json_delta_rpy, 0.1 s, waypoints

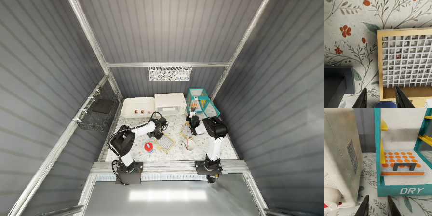R 467 -241 87, 98 -4 -19, -4 -100 0, 25. L 229 91 54, 4 -4 -100, -68 -73 0, 36. Camera -115 49 882, 63 0 -77, -1 -100 -1

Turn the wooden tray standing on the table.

{"right": {"position": {"x": 0.1, "y": 0.4, "z": -0.7}, "rotation": {"roll": -0.1, "pitch": 0.4, "yaw": 0.4}, "grip": 0.28}, "left": {"position": {"x": 6.3, "y": -9.1, "z": -17.4}, "rotation": {"roll": -1.4, "pitch": -2.2, "yaw": 0.6}}}
